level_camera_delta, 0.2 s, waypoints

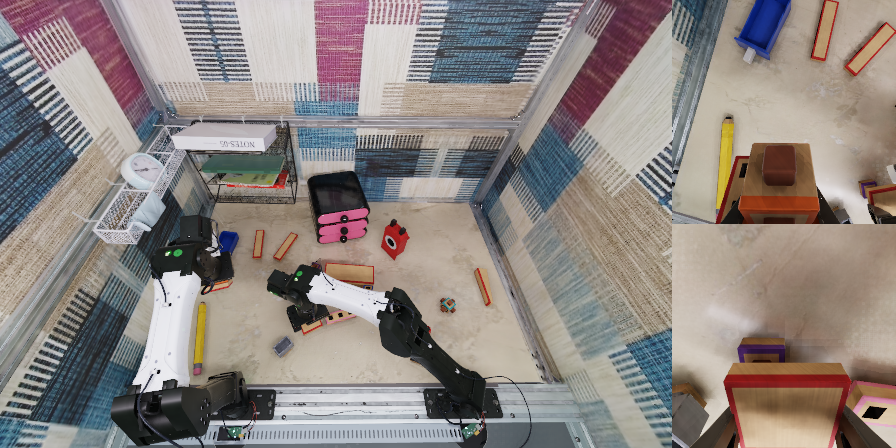R -74 869 313, 2 100 -3, 89 0 45, 63. L -306 679 378, -11 91 40, 96 -1 28, 31. Camera 911, 1 78 63, 100 -1 0

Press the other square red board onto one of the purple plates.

R498505501503501501459 L500500500500500500469
